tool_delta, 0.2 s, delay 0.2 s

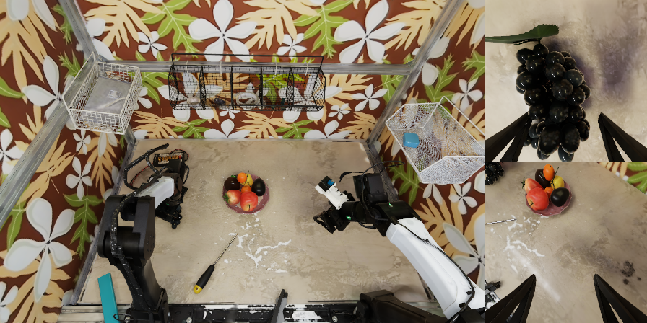R 272 716 376, -41 81 43, 73 1 68, 83. L -263 849 464, -27 94 19, 33 -9 94, 95. Camera 885, 1 78 63, 100 -1 0

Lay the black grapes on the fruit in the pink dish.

R500500500500500500501 L496501513501498502495
